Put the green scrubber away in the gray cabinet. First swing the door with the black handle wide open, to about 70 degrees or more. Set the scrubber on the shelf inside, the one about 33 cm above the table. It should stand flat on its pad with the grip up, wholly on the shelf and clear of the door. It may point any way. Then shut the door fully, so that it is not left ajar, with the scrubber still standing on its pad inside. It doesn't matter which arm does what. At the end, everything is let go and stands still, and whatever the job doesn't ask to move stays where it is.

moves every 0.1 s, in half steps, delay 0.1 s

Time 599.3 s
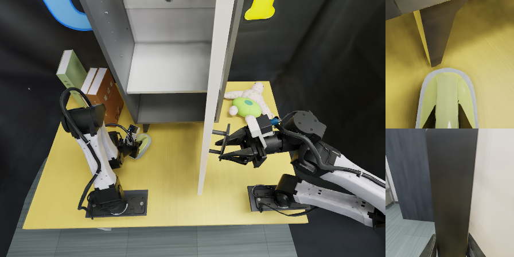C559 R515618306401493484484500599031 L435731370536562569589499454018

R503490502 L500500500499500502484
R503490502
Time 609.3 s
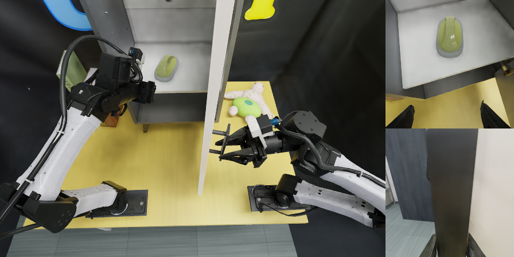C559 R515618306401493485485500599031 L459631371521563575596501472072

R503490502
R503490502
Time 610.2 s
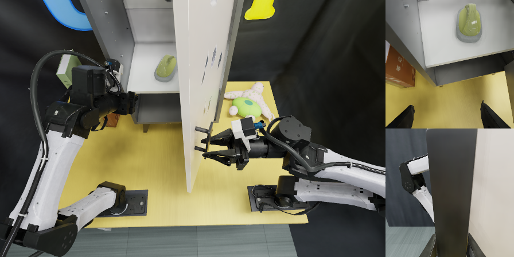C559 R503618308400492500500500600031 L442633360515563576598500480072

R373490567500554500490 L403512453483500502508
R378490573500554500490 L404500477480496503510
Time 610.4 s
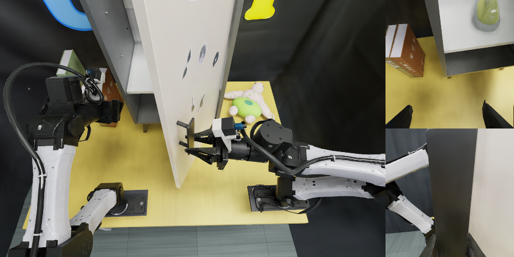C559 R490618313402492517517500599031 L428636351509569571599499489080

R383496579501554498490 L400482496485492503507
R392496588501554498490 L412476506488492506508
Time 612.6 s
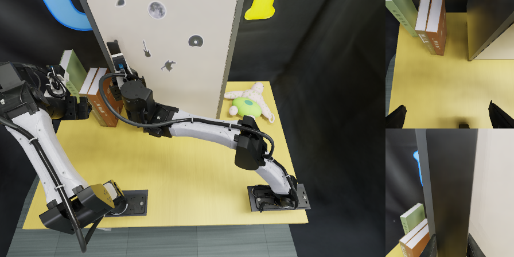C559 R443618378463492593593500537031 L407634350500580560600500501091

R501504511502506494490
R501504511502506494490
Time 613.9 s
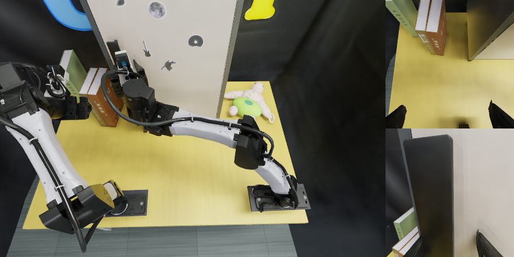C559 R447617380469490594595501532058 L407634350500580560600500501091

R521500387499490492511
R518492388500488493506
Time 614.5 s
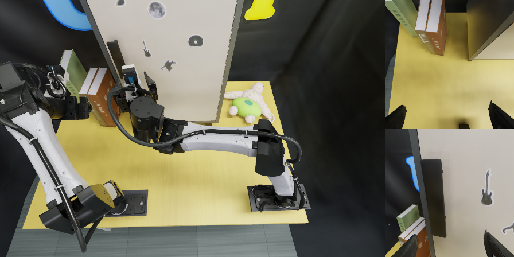C559 R455614364472491596596503528073 L407634350500580560600500501091

R477520465501482488500
R477516465503482490500
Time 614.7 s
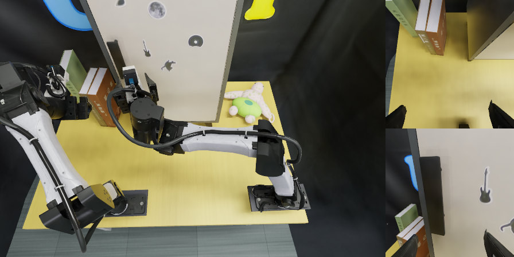C559 R455614364473491596596502527073 L407634350500580560600500501091

R477516465503482490500
R475516463503480490500
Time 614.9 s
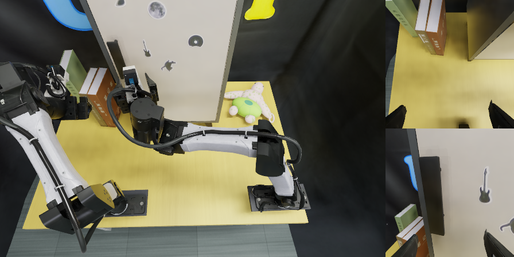C559 R455615363473491596596501528073 L407634350500580560600500501091

R478510470502482491500
R482502481501486496500
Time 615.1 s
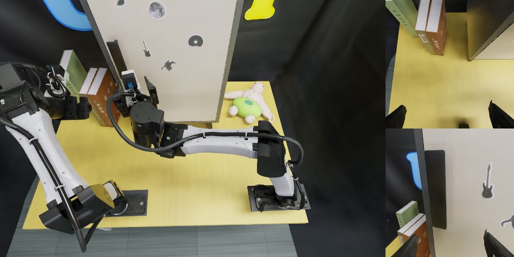C559 R454616361470492595595499530073 L407634350500580560600500501091

R489498491501490498500
R494502495501494498500
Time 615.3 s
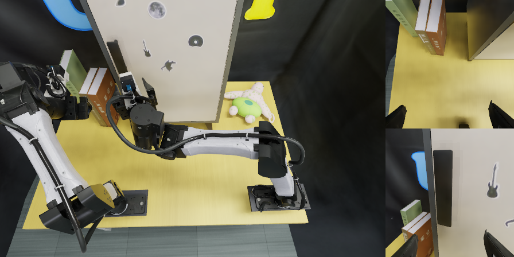C559 R453616360467492594594499533073 L407634350499580560600500501091

R494504498
R496504499
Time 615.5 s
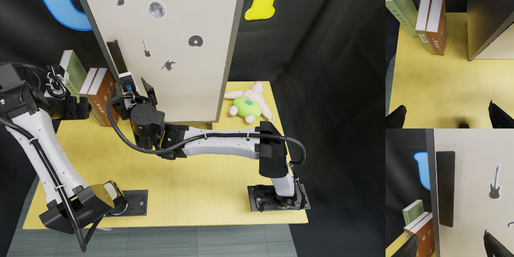C559 R453616360465492593594498535073 L407634350499580560600500501091

hold
hold
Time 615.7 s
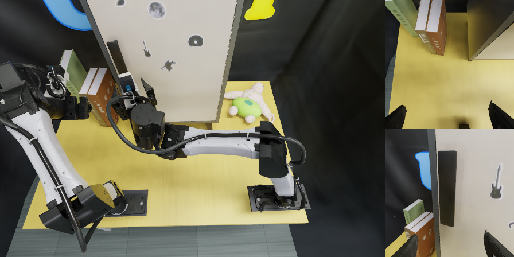C559 R453616359465492593594498535073 L407634350499580560600500501091

hold
hold
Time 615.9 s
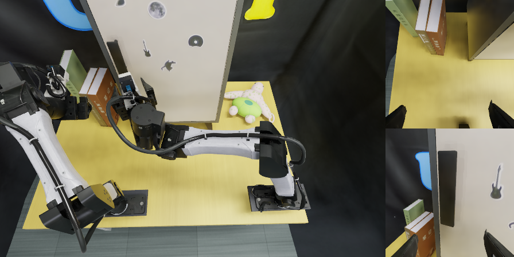C559 R453616359465492593594498535073 L407634350499580560600500501091

hold
hold
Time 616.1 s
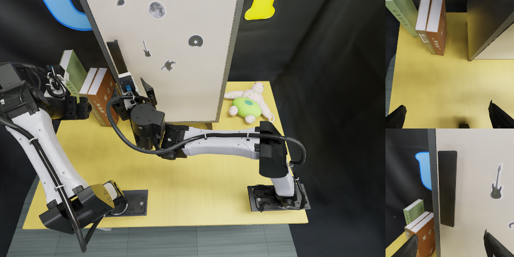C559 R453616359465492593594498535073 L407634350499580560600500501091

hold
hold
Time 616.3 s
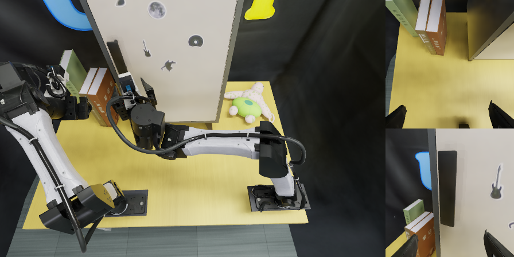C559 R453616359465492593594498535073 L407634350499580560600500501091

hold
hold
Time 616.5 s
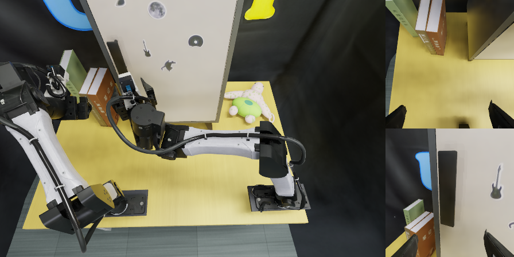C559 R452616359465492593594498535073 L407634350499580560600500501091

hold
hold
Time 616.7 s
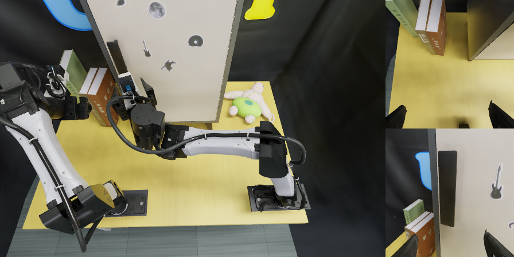C559 R452616359465492593594498535073 L407634350499580560600500501091

hold
hold
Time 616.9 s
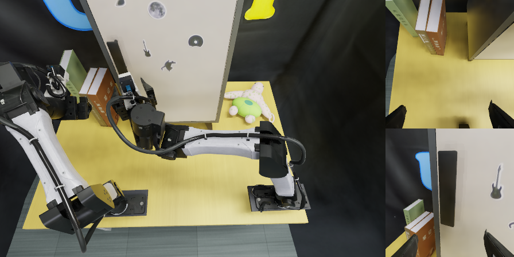C559 R452616359465492593594498535073 L407634350499580560600500501091

done
